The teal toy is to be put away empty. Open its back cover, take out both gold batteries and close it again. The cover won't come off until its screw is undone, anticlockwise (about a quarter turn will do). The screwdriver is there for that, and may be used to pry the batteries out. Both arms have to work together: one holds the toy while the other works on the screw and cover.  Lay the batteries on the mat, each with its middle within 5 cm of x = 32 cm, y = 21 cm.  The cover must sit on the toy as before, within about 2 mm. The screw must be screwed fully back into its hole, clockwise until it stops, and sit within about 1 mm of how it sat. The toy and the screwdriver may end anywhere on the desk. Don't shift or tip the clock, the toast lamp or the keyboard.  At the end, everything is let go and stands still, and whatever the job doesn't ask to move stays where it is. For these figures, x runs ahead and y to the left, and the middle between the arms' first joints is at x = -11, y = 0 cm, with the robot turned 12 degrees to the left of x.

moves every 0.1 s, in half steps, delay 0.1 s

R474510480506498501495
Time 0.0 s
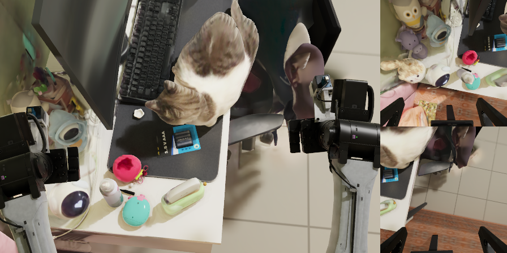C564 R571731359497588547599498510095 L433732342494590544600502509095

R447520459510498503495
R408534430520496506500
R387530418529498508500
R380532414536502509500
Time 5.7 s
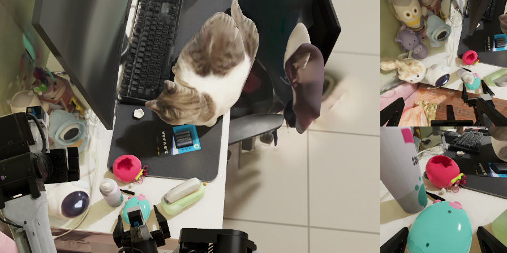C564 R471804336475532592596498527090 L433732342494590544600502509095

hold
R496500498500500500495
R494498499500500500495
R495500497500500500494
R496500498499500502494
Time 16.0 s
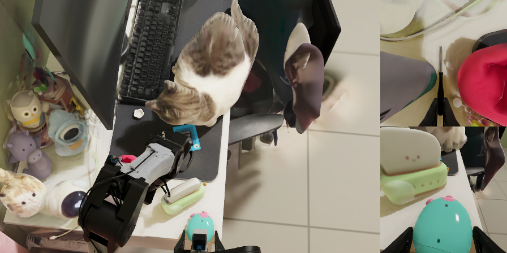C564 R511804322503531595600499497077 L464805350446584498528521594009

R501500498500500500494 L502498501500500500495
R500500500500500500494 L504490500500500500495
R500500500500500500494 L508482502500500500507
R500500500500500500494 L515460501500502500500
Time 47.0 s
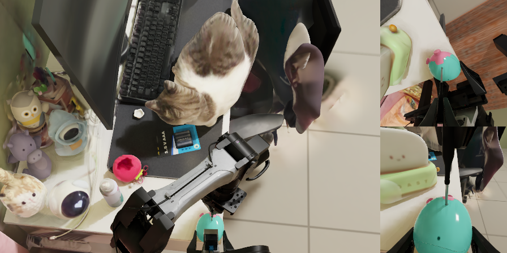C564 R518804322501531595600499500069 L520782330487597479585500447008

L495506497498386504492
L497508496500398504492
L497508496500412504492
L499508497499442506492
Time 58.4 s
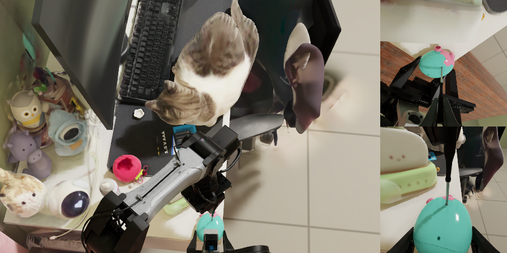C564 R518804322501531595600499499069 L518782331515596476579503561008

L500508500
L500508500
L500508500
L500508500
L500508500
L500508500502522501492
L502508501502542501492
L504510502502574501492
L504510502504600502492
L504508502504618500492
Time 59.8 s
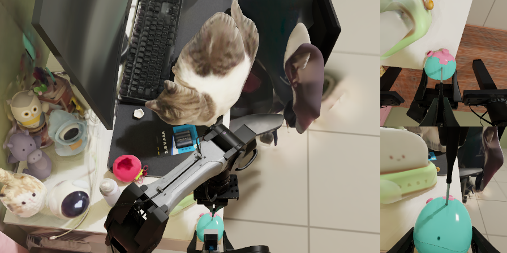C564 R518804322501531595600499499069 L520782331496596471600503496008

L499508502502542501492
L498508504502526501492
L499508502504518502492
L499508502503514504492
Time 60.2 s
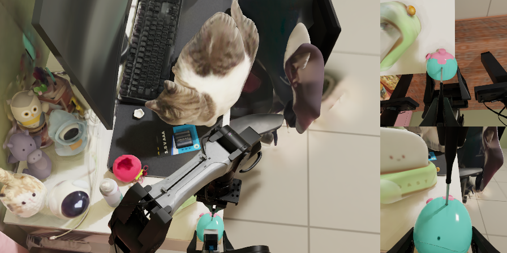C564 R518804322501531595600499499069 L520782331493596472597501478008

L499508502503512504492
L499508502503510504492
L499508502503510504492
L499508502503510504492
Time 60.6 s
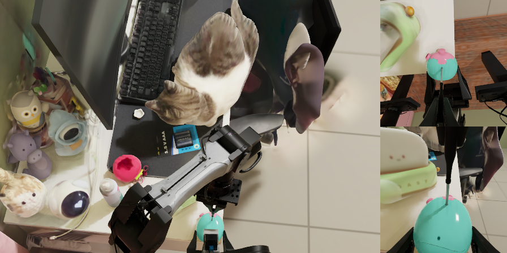C564 R518804322501531595600499499069 L520782331493596472597501476008

L499508502503510504492
L499508502503508504492
L499508502503508504492
L499508502503508504492
L499512502502508505492
L499516502502508505492
L501518503501508507492
L501520503501508507492
L498520504501498507492
L498520504502486505492
L496520503502468505492
L496520503500452504492
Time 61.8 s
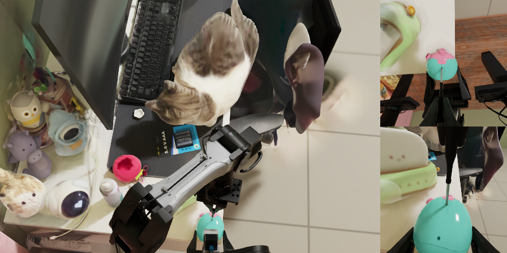C564 R518804322501531595600499499069 L520782331493596472598502479008

L497520501500440504492
L497520501498436504492
L497520501500444504492
L497520501500454504492
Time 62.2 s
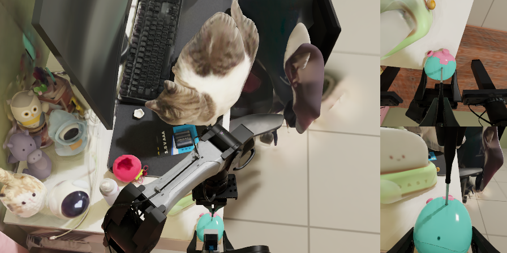C564 R518804322501531595600499499069 L519782331501596471600501507008

L500520500500470504492
L500520500500482504492
L500520500500492504492
L500520500
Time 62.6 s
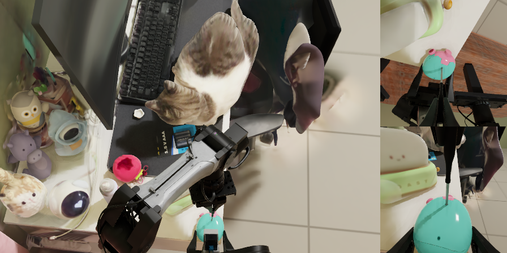C564 R518804322501531595600499499069 L519782331505595470597502523008

L498520499
L497520501
L497520501
L498520499
L500520500
L498520499
L497520501
L497520501
L497520501
L498512499
L498506499504502502492
L498500499506502501492
L497494501507500499492
L497488501508500497492
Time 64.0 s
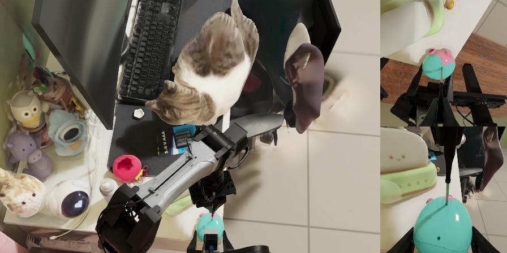C564 R518804322501531595600499499069 L519782331506595470597502524008

L497480501511502497492
L497476501511502497492
L497472501512502495492
L499472502511502497492
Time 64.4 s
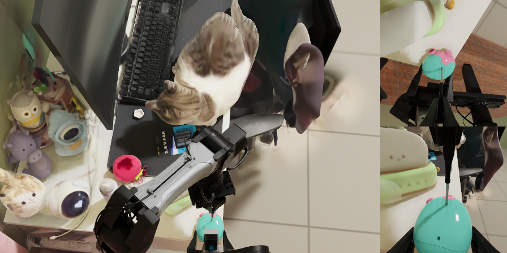C564 R518804322501531595600499499069 L519782331507596471597501525008

L499472502511502497492
L499472502511502497492
L499472502511502497492
L499472502511502497492
L499472502509502496492
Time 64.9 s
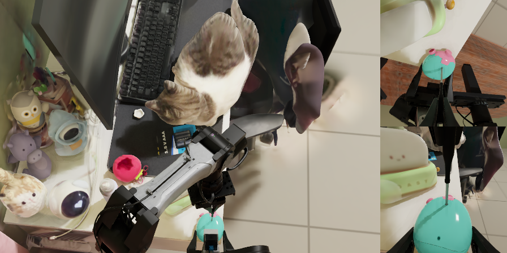C564 R518804322501531595600499499069 L518782331507596472597500525008

L499474502509502496492
L501478498505502496492
L503486495
L503494495
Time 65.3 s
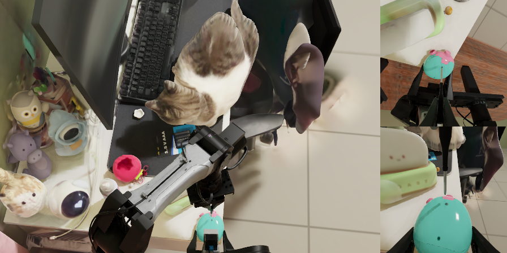C564 R518804322501531595600499499069 L518779332508597477597498524008

L503498495
L502498496
L502498496
hold
L473492495498500499509
L445486494
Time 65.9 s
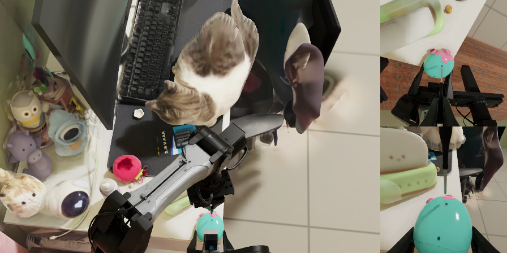C564 R518804322501531595600499499069 L518779332507597477597498524008

L418484490504506500500
L405484492513510502500
L431490494513512502500
L437498497521520504500
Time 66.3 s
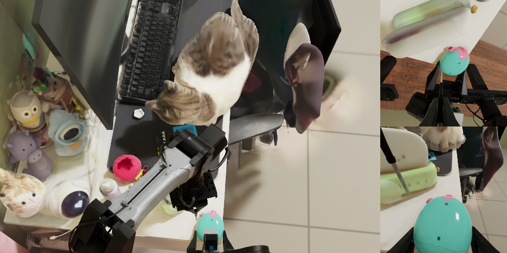C564 R518804322501531595600499499069 L507776329508597478597498523009

L434508502527526505500
L420510499532530507500
L416504507537532507500
L417510523540530505500
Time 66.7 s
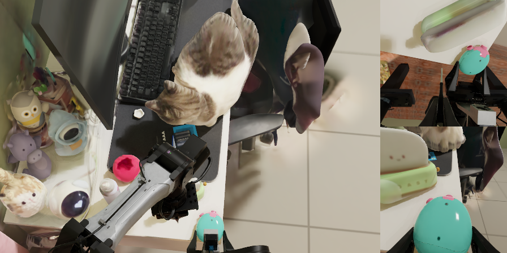C564 R518804322501531595600499499069 L496775325503599487599498512009

L416518533542528506500
L415530549543526504500
L421532558546526503500
L449524555537522503500
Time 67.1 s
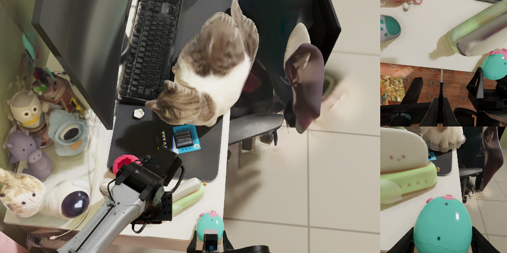C564 R518804322501531595600499499069 L482778326501600503600499501009

L473528571535518502500
L488536590536516500500
L491544592534512499500
L491552565538508499500
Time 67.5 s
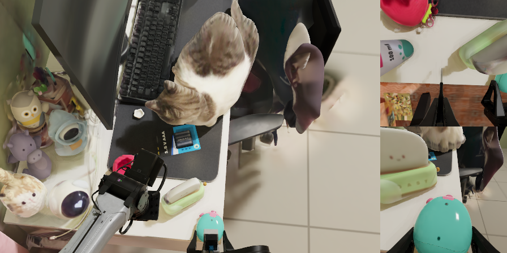C564 R518804322501531595600499499069 L476782332502599516600499493009

L500556540544506498500
L502544528537504498500
L506520537531502496500
L510514539522500496500
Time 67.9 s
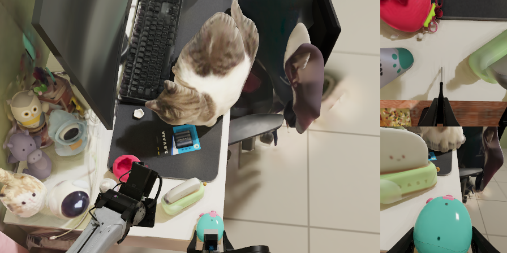C564 R518804322501531595600499499069 L474791333502596527600500491009

L504524518512500499500
L499532502
L497536492502500501500
L496544487495498502500
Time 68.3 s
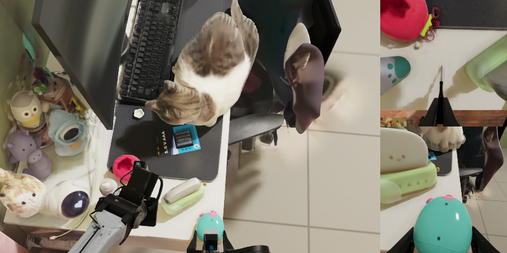C564 R518804322501531595600499499069 L475793335504595532599500490009

L495548484489498503500
L496542487490498502500
L497544485487498503500
L497546485487498503500
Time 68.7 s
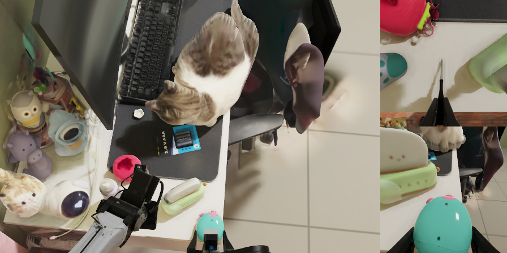C564 R518804322501531595600499499069 L474796333503595530599500489009

L497548485486498502500
L496542487488498501509
L496538487488498501500
L497536489491498500500
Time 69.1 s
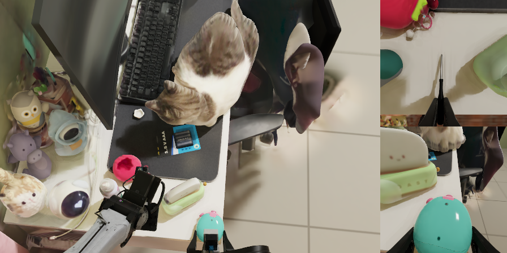C564 R518804322501531595600499499069 L474800332502596526599501489010

L497536489491498500500
L497534492491498500500
L498530495491498500500
L498524495494498499500
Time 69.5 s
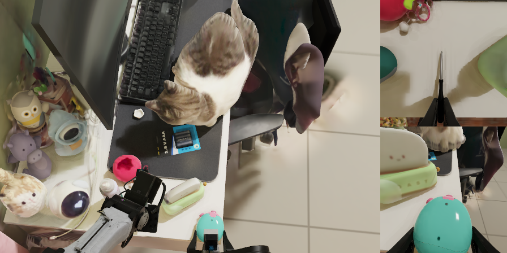C564 R518804322501531595600499499069 L474803331501597523599502489010

L499518497
L498514499
L498514499
L497514501
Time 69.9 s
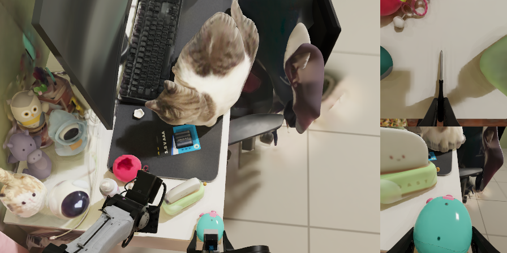C564 R518804322501531595600499499069 L474804331501598521599501489010

L497512501
L497508501
L500504500
hold
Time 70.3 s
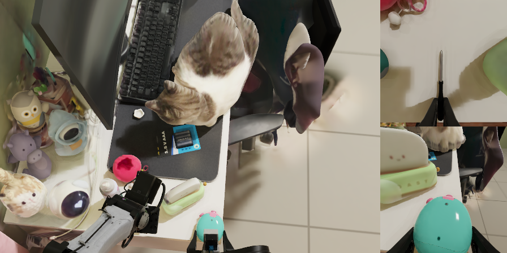C564 R518804322501531595600499499069 L474806331502598520599500489010

hold
L500500500500500500518
L500500500500500500518
L499500502500500500511
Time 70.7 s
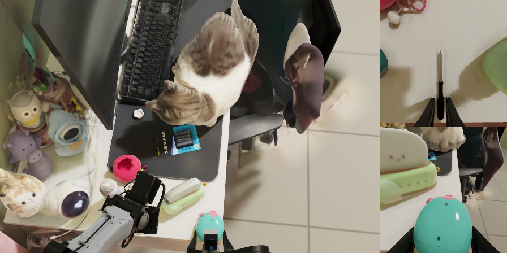C564 R518804322501531595600499499069 L474806331502598520599500489021

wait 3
L497494501
L497488501
L497472501
L497456501
L511428492492500503500
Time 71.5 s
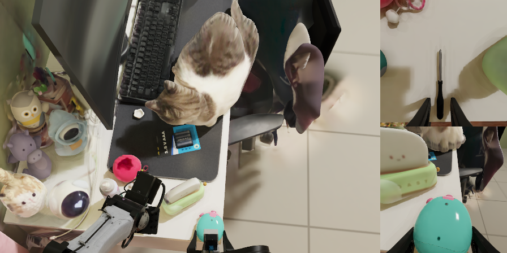C564 R518804322501531595600499499069 L474805330502598519599500489027

L524406488483502503500
L548408482476504503500
L562426466469506504500
L546458458468504506500
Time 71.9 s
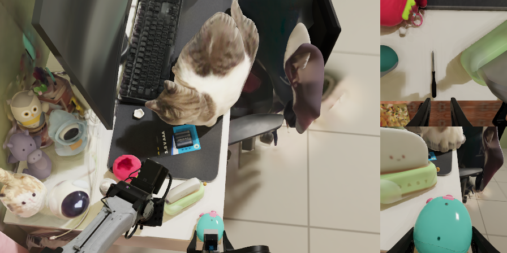C564 R518804322501531595600499499069 L480793331502599515599500488027

L549474462468502506500
L558476474472500506500
L567476487478502504500
L577480494480502503500
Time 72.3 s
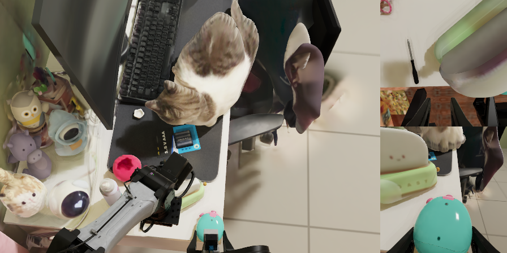C564 R518804322501531595600499499069 L489790328499600500599501485027

L576484496480502503500
L573486497480500503500
L576490496482498504500
L570492491483496503500
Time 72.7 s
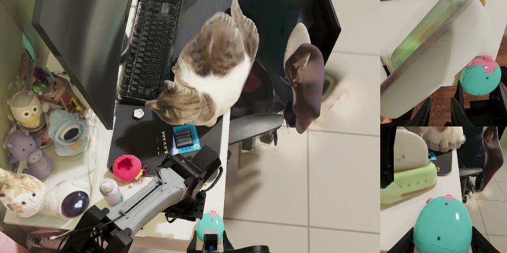C564 R518804322501531595600499499069 L502790330498600492598500482027

L564492490485494503500
L540492487487494503500
L530494486489494503500
L523498485492496503500
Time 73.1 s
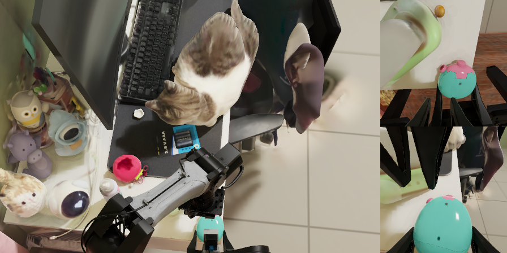C564 R518804322501531595600499499069 L512791330498599487599500484027

L527502487494498504500
L527502487495498502500
L525500490
L519494494
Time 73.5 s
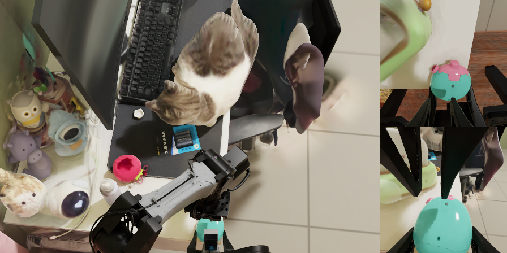C564 R518804322501531595600499499069 L515793329497599484599501485027

L516496495
L514500494
L514506494
L513508493
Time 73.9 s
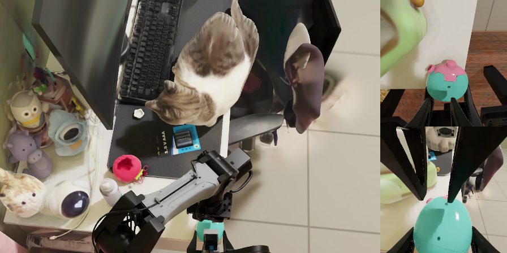C564 R518804322501531595600499499069 L517794328497599484599501486027

L508506493
L505504491
L503502490
L501502489
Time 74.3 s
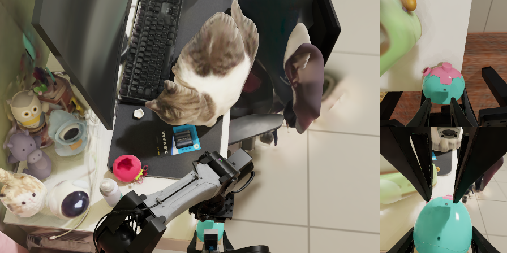C564 R518804322501531595600499499069 L518795328498599485599500487027

L501502489495502502500
L501502489495502502500
L500500491
L499498493
L497496496
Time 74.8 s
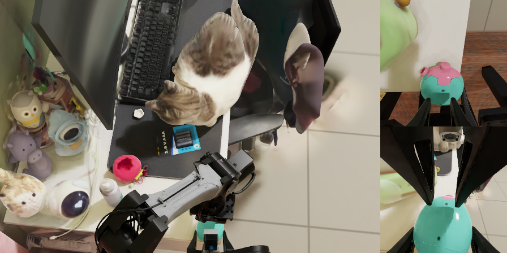C564 R518804322501531595600499499069 L518795328498599484599500486027

L497496496
L498496499
hold
L501496503
